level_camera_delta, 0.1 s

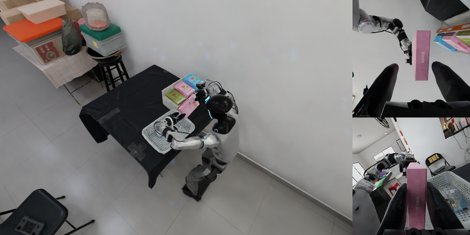R 126 868 857, -72 -8 -69, -64 47 62, 24. L 29 880 724, 72 18 67, -65 49 58, 57. Camera 1172, 0 78 62, 100 0 0

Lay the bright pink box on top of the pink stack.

R489504523530520501496 L489499490499500501501
